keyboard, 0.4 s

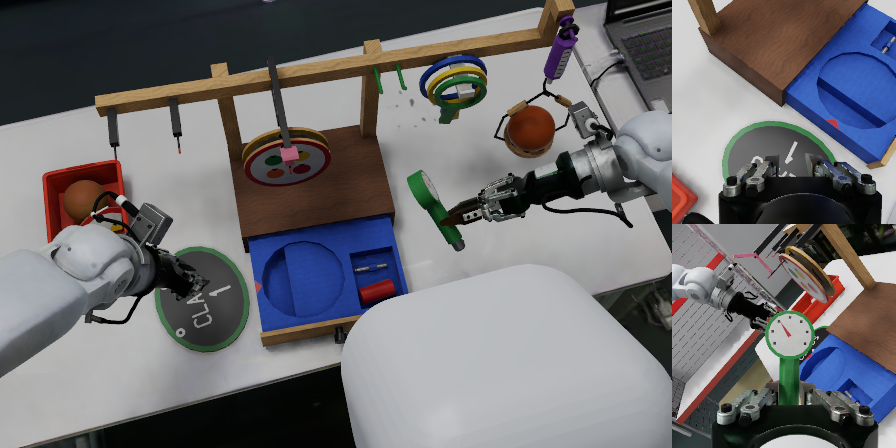R 160 1078 534, -91 37 -18, 14 69 71, 22. L -214 1210 498, 30 90 31, 77 -4 -63, 30. Camera 1314, 0 90 44, 100 0 0

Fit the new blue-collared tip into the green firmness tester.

R> x22 L> d51 f9 w2 i1 e4 j2
